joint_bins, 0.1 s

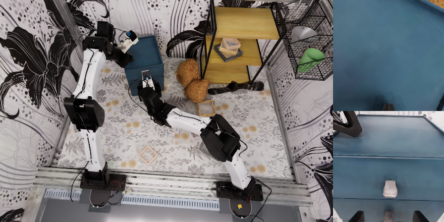R joints 55 127 93 18 37 9, 438 142 184, 93 29 -22, 30 -95 1, 47. L joints -1 125 134 -69 26 32, 521 223 238, 45 -42 -79, -66 -75 1, 0. Camera -87 18 922, 45 3 -89, 6 -100 0

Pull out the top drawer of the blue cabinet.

127 132 136 125 128 129 134 128 128 128 128 128 128 0
